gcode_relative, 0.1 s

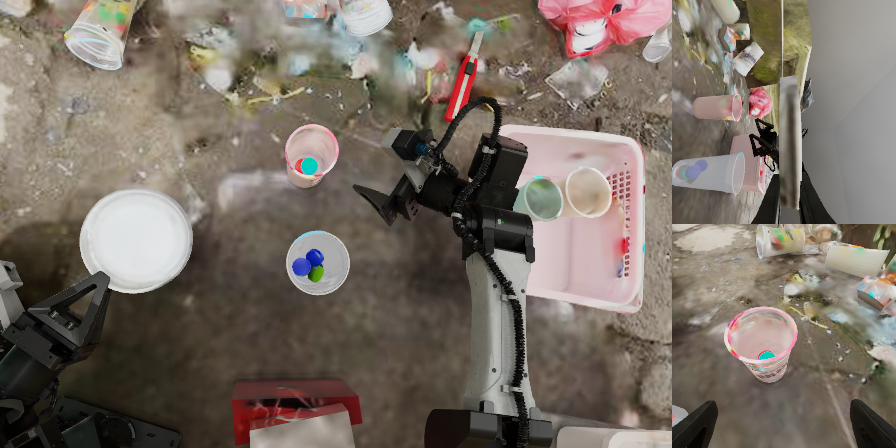R 529 -6 160, 22 83 -52, 97 -25 1, 93. L 236 270 262, 96 -27 0, 1 1 100, 14. Camera 279 99 856, 20 -11 -98, 32 -93 17

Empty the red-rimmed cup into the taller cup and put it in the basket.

T1 G91 G1 X-0.5 Y5.4 Z-4.2 A0.2 B0.1 C0.3 S93.5
T2 G91 G1 X0.0 Y0.0 Z0.0 A0.0 B0.0 C0.0 S12.3
